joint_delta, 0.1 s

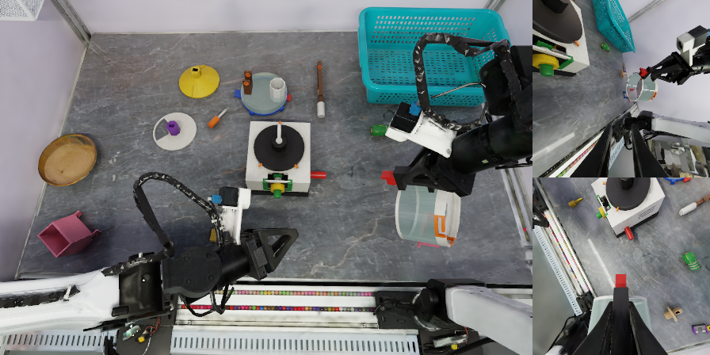R joints 1 75 75 -87 -24 -59, 212 -231 204, 6 42 -90, 87 -47 -16, 18. L joints -77 59 20 22 -17 -70, 117 -18 160, 47 -83 -30, -22 -44 87, 26. Camera 5 -2 693, 38 3 -92, 1 -100 -3

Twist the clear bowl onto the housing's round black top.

R524467418590310569482 L481599460760478404499
